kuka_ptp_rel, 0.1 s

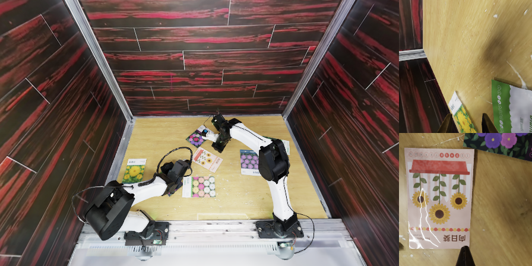R joints 30 126 108 -59 -9 -28, 398 -37 90, 10 25 -96, 86 -50 -3, 0. L joints -38 79 28 -5 -47 39, 295 235 80, 75 35 -56, -48 -31 -82, 31. Camera -126 50 892, 63 1 -78, -1 -100 -2

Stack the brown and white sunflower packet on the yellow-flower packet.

R: PTP_REL {A1 -0.04, A2 0.18, A3 -0.20, A4 1.06, A5 -0.10, A6 -0.08}
L: PTP_REL {A1 -0.61, A2 2.22, A3 0.51, A4 5.46, A5 6.12, A6 6.68}
L: GRIP(32.1)
